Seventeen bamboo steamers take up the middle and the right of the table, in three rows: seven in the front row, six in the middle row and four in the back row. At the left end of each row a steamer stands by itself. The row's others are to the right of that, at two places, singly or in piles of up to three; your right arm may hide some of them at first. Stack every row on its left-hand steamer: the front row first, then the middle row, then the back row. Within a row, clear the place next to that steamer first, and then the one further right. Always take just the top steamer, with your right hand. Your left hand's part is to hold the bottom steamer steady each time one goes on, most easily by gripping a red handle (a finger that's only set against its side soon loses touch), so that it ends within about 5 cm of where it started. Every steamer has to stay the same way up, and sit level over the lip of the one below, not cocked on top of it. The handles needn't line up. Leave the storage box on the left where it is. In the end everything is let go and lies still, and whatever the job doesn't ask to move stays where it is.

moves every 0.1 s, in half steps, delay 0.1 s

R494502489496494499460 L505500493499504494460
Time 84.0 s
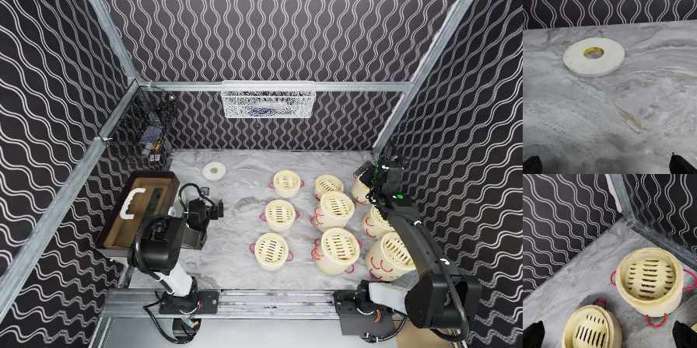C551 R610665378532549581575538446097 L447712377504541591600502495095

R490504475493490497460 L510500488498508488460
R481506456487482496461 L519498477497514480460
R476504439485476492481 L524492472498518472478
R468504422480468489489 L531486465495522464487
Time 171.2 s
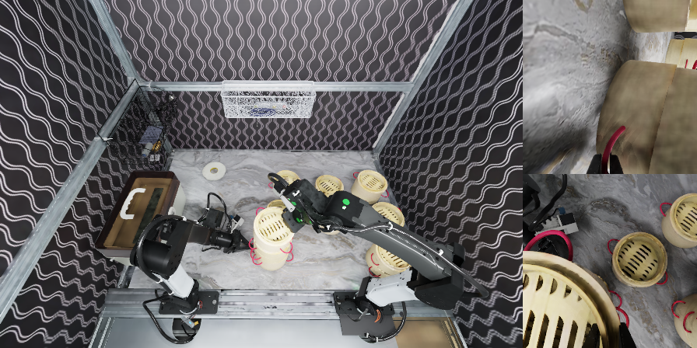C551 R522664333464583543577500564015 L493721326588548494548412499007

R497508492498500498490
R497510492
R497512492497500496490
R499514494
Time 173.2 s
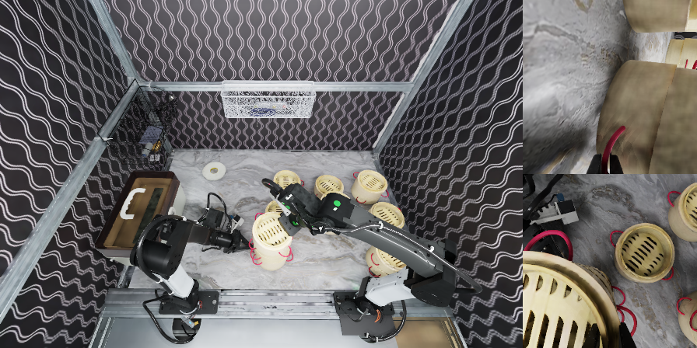C551 R521669332467586540576499565015 L493721326588548494548412499007

R504502499
R504502499
R504502499
R504502499
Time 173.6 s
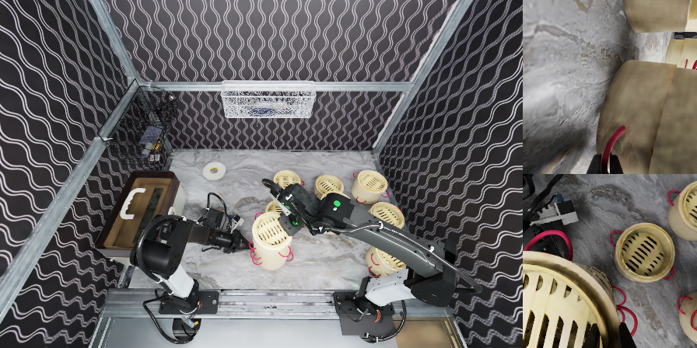C551 R521669332468586540577499564015 L493721326588548494548412499007

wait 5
R502502500500500498526
R502502500500500498526
R502502500500500498522
hold
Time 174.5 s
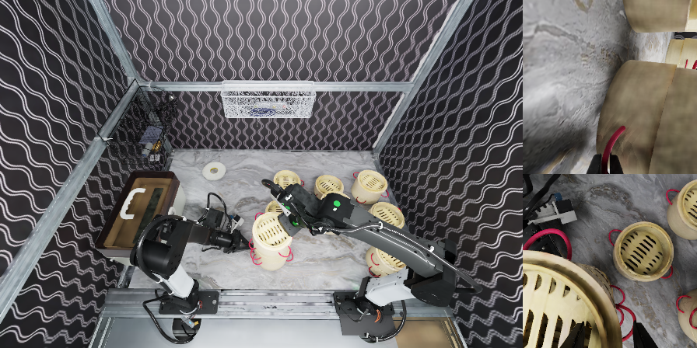C551 R521669332469586540577498564037 L493721326588548494548412499007

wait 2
R500480500500498502500
R502460498503498504500
R508428497503500508500
R514404496506502511500
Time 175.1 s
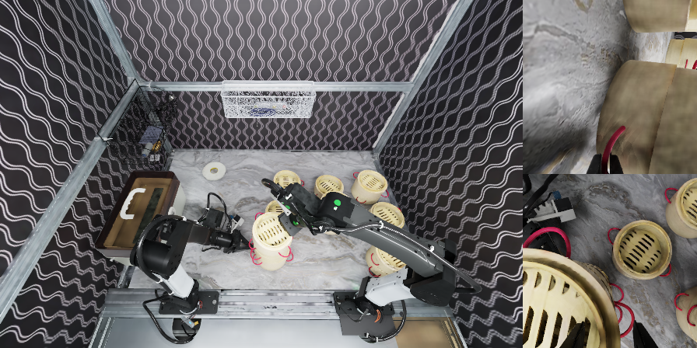C551 R522665332468586541577498564037 L493721326588548494548412499007

R543428489505512507500
R572464483503522504500
R598494479500530500500
R606502478502534500500
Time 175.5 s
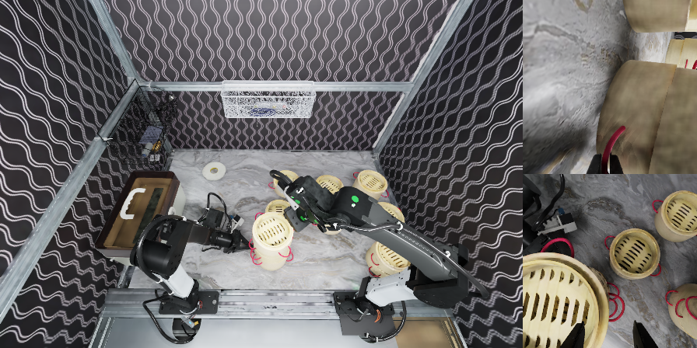C551 R528657330469584545581499558037 L493721326588548494548412499007

R604506482502536502500
R603514486503538504500
R576512494502528502500
R574512493504528501500
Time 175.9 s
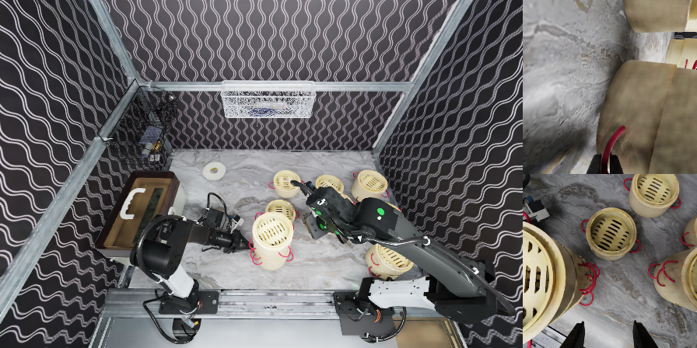C551 R541659326475583549588499547037 L493721326588548494548412499007

R575512490505530503500
R591520488504536501500
R573510491505530503500
R573510491505530503500
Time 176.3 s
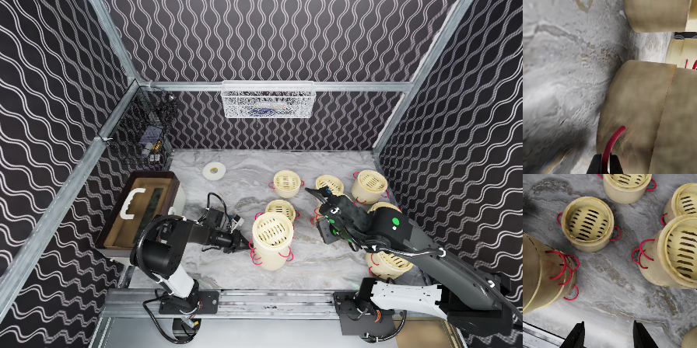C551 R554662324482583553594499533037 L493721326588548494548412499007

R577518490504532501500
R593526486502536500500
R600524482504538499500
R600524480504540499500
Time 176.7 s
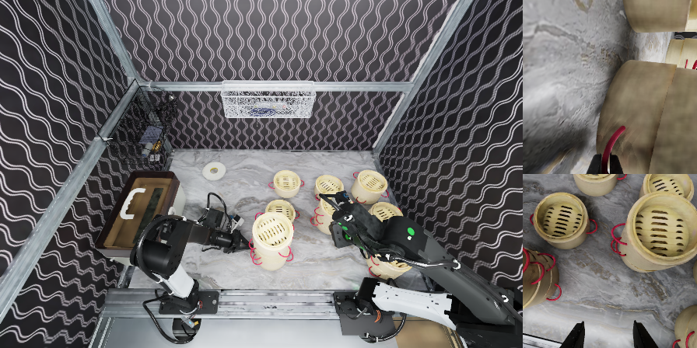C551 R565665322490582556598500518038 L493721326588548494548412499007

R596526479504540499500
R596526479504540497500
R598526479504540497500
R592526480504538497500
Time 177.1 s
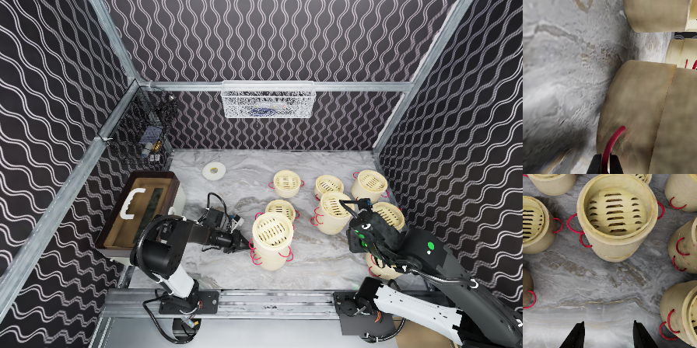C551 R579669319501581559600501498038 L493721326588548494548412499007

R592528478504536497500
R589528476504536497500
R583526475502530498500
R573526475502526498500
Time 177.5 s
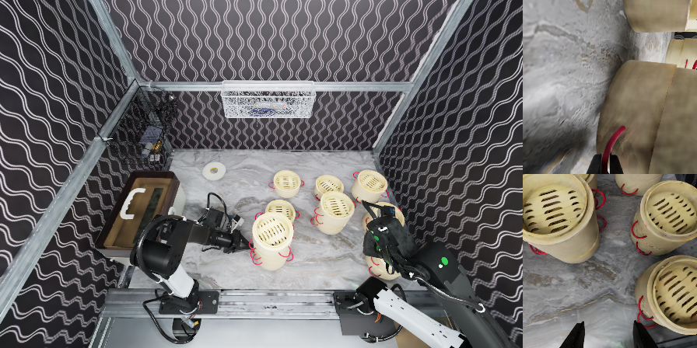C551 R596673315517580558596499472038 L493721326588548494548412499007

R565526478502520500500
R552522486504512501500
R551520492506508501500
R547516501510500498500
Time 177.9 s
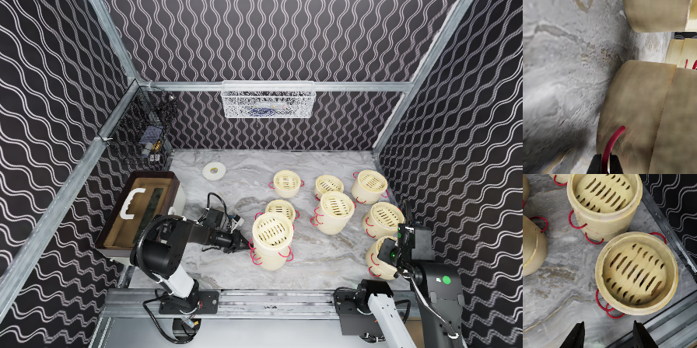C551 R610679308533582548584498445038 L493721326588548494548412499007

R540514510512494496500
R543510514513490492500
R551510516515494490500
R556508512515500490500
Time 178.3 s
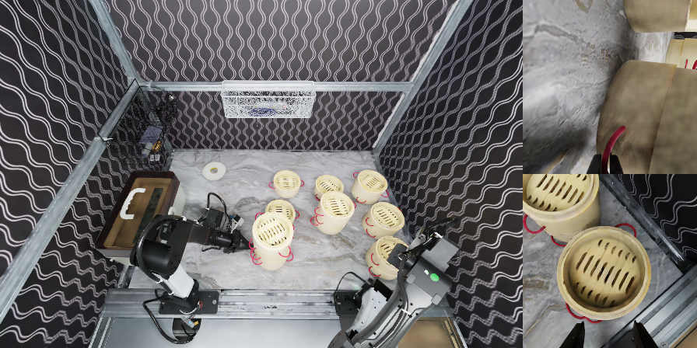C551 R619683304539582543575499434038 L493721326588548494548412499007

R558510511513502490500
R555508514511502490500
R552506512511504490500
R538500512511502490500
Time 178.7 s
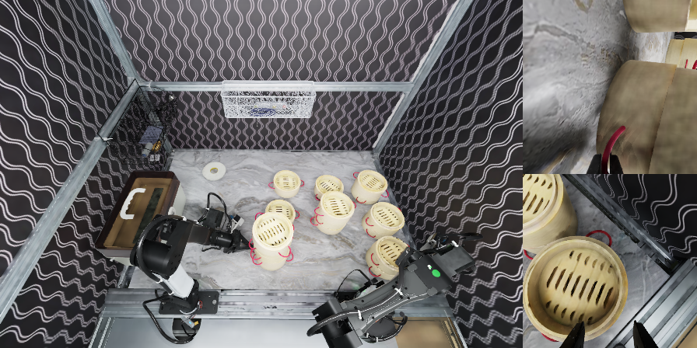C551 R627687302542581540570499428038 L493721326588548494548412499007

R532504511511502490500
R524508514509500493500
R520512513507500495500
R520508513507500495500
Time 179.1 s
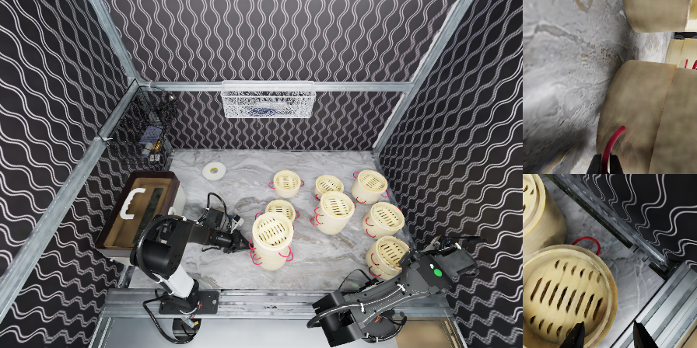C551 R631689302544581539568499426038 L493721326588548494548412499007

R520508509507502495500
R518504509507502495500
R516506510507500495500
R514506510506500497500
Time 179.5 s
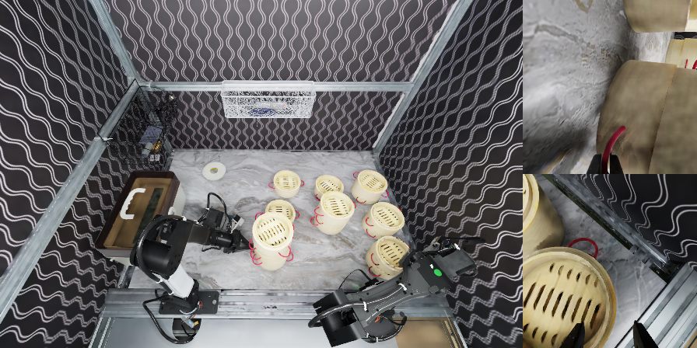C551 R632691303544580539567499426038 L493721326588548494548412499007

R511508508506500497500
R509504509506500497500
R509500507505500495500
R509496507505500495500
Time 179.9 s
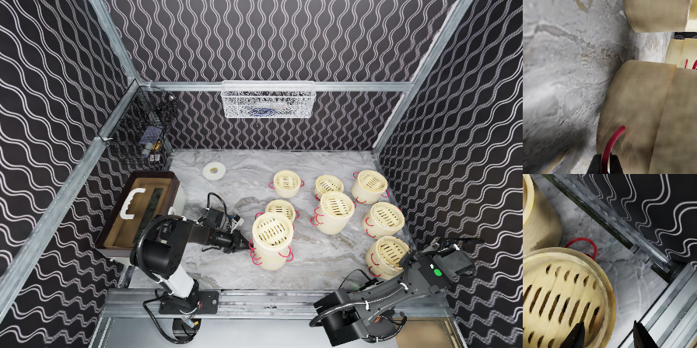C551 R632693303544581539567500425038 L493721326588548494548412499007

R509496507505500495500
R509496507505500495500
R509496507505500495500
R507496505505500495500
R507496505505500495500
R507496505505500495500
R507496507505498495500
R507498507505498495500
R505496507505498495500
R505496507505498495500
R505496507505498495500
R507496507505498495500
R507496507505498495500
R507496507505498495500
R505496507505498495500
R505496507505498495500
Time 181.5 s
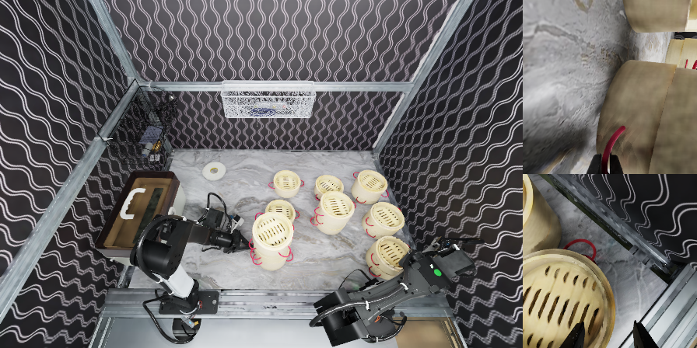C551 R633693303544581539566500425038 L493721326588548494548412499007

R505496507506498497500
R505494505506498497500
R503494506506498497500
R503494508506498497500
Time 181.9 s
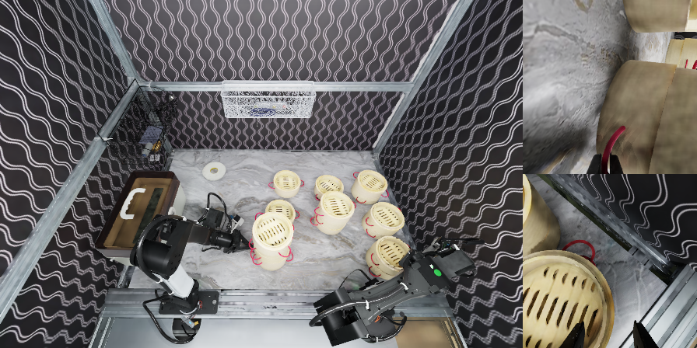C551 R633693303545580539566500425038 L493721326588548494548412499007

R502494510506496497500
R502494510506496497500
R508512513504498497500
R515530516506498497500
R517540518
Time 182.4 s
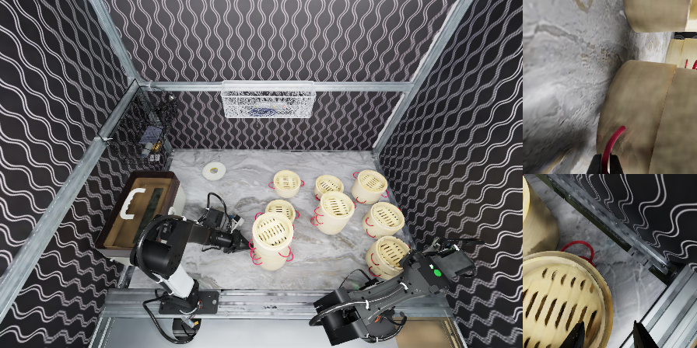C551 R633695304544580540566500425038 L493721326588548494548412499007

R521538517
R523526519505498493500
R523520517505500491500
R520512513505500491500
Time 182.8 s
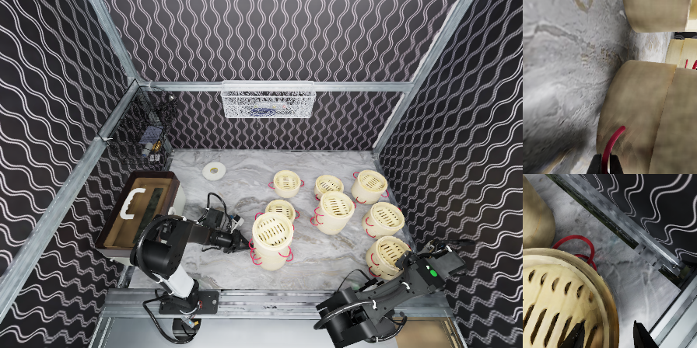C551 R635703305543581540567501426038 L493721326588548494548412499007

R518508513505500491500
R516502510505500493500
R513502508503500495500
R509498507503500495462
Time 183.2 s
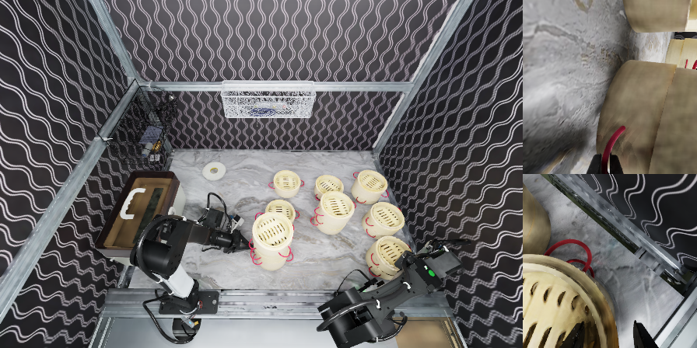C551 R636704306544580540567500426038 L493721326588548494548412499007

R509498507503500495462
R507496505503500495481
R505498505504500497484
R505496505504500497484
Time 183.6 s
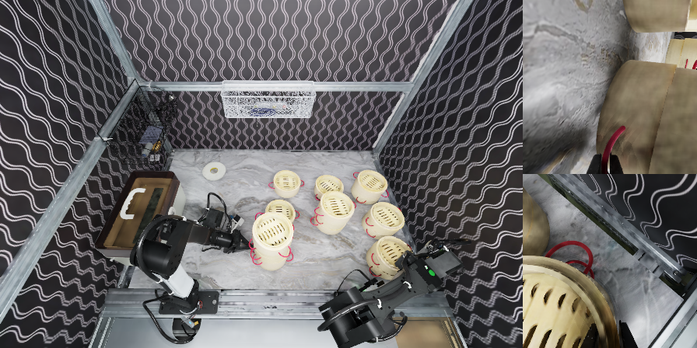C551 R636704306544580540567500425016 L493721326588548494548412499007

R505496505504500497484
R507482505503500495490
R507468505505500493490
R503442508507496491490
R498416510506492489490
R469398521508478489490
R438396528509464491490
R402404531508450497490
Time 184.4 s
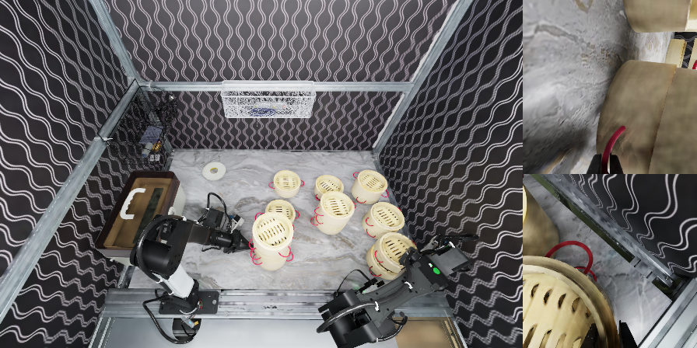C551 R634692308546578543571498430016 L493721326588548494548412499007

R382412532506444501490
R369416532505442505490
R365420529505444505490
R368422520505452505490
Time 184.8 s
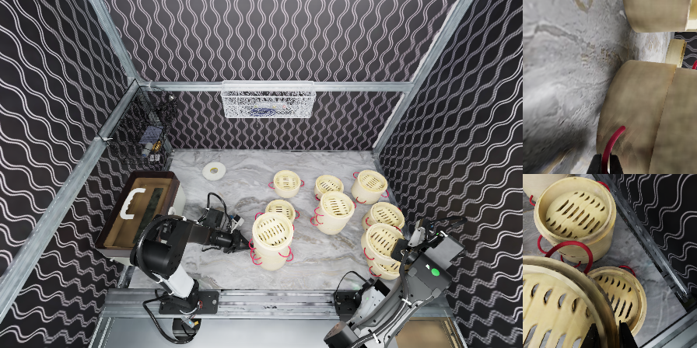C551 R615679315528576558591498459016 L493721326588548494548412499007

R376424511505462505490
R408432504505478503490
R442440503505498503490
R469448509504514501490
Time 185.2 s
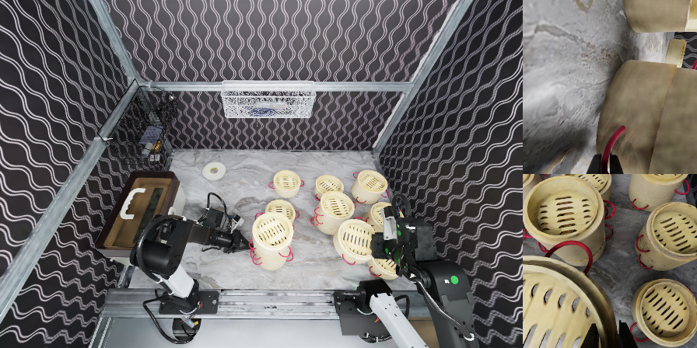C551 R591668317502577564600500497016 L493721326588548494548412499007

R489460508506518501490
R481456511509512503490
R472452514511504504490
R444442519511488504490
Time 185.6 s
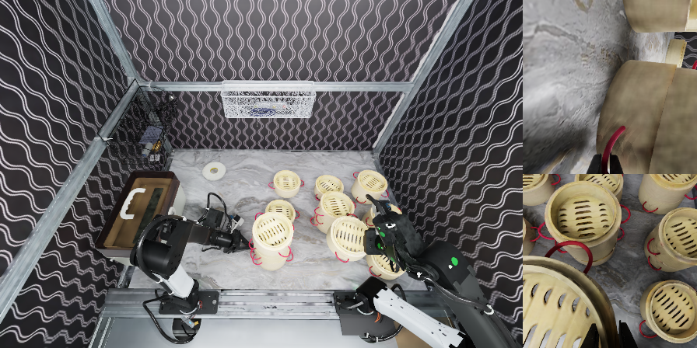C551 R585664318501577563600499499016 L493721326588548494548412499007

R460454516509494505490
R458456517509494505490
R452454518509488505490
R434444520511480504490
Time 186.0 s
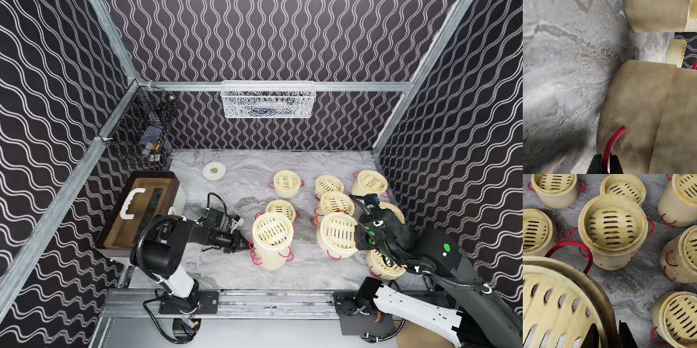C551 R575659320495577563600499509016 L493721326588548494548412499007

R450454518509486505490
R446454518511484506490
R441450521511480508490
R423440524512474510490
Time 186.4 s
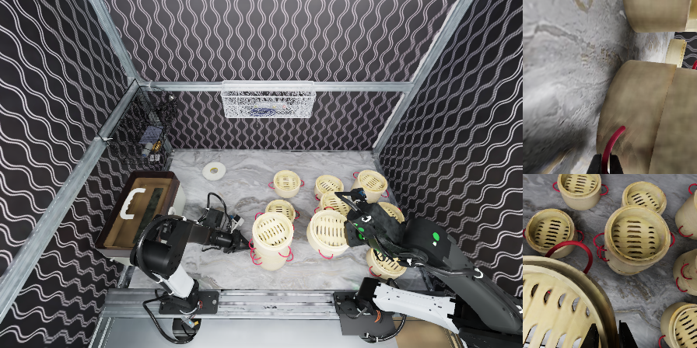C551 R567655322489578562598498519016 L493721326588548494548412499007

R435448522510478511490
R428454517508476511490
R424454516508472511490
R409444516508468513490
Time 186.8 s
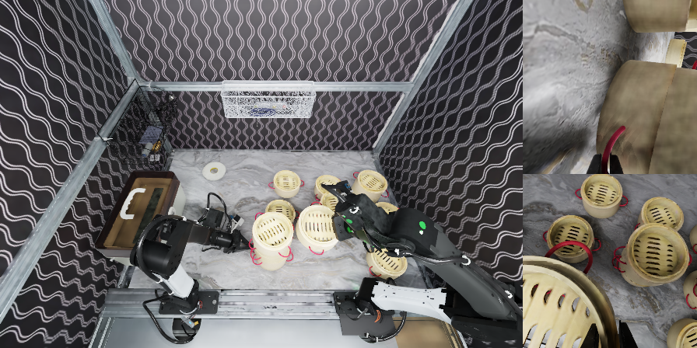C551 R556652325483578561595497530016 L493721326588548494548412499007

R427450515508474515490
R424452516508474513490
R421454514508472513490
R405446517508468513490
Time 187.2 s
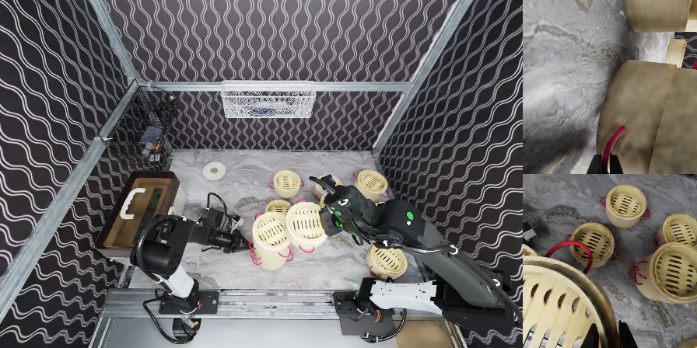C551 R546648328475577558591498541016 L493721326588548494548412499007

R423454514508474513490
R421456512506472513490
R417458513506470513490
R413456513506470515490
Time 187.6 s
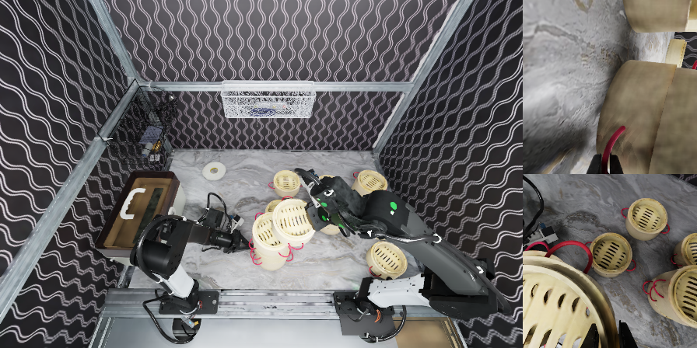C551 R535645330468577555585498552016 L493721326588548494548412499007

R417476513506472513490
R433490510506476511490
R445492509506480511490
R457498507504486512490
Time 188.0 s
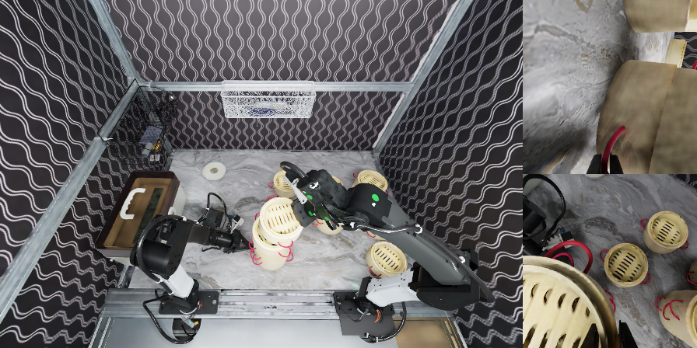C551 R526646332462577551579499561016 L493721326588548494548412499007

R467506507504490510490
R475508506503494508490
R479504505503494508490
R479498505504496510490
